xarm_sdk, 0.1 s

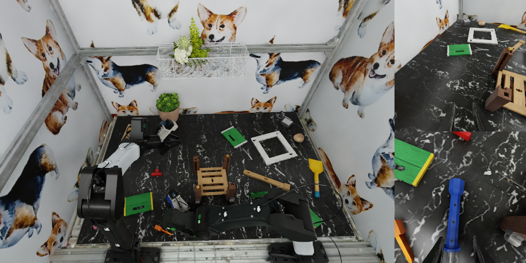R 153 129 60, 55 33 -77, 56 -83 4, 37. L 419 141 184, 38 -82 -42, -91 -42 -1, 22. Camera -130 61 891, 64 -1 -76, -3 -100 -1
right.set_servo_cartesian([153.0, 129.1, 60.5, 176.9, -39.5, 35.8])
right.set_gripper_position(333)
left.set_servo_cartesian([419.2, 140.5, 183.9, -179.2, -64.9, -66.1])
left.set_gripper_position(200)

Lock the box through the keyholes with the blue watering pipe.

right.set_servo_cartesian([159.5, 139.2, 65.0, 179.0, -44.3, 31.8])
right.set_gripper_position(320)
left.set_servo_cartesian([419.1, 140.5, 183.8, -179.3, -64.9, -66.1])
left.set_gripper_position(193)
